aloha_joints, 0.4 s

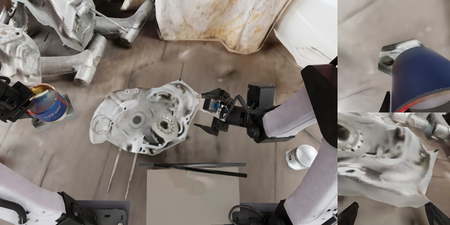R joints 4 120 31 40 -50 -60, 323 -74 61, 36 80 -48, 93 -24 28, 92. L joints 36 116 75 -50 1 -19, 292 439 95, 1 -2 -100, 82 -58 1, 10. Camera 62 27 684, 37 0 -93, 1 -100 0
[0.628, 2.032, 1.315, -0.869, 0.025, -0.326, 0.10, 0.079, 2.096, 0.536, 0.694, -0.868, -1.053, 1.00]

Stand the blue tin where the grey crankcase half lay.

[0.631, 1.967, 1.413, -1.047, 0.004, -0.323, 0.00, 0.079, 2.096, 0.536, 0.694, -0.868, -1.053, 1.00]
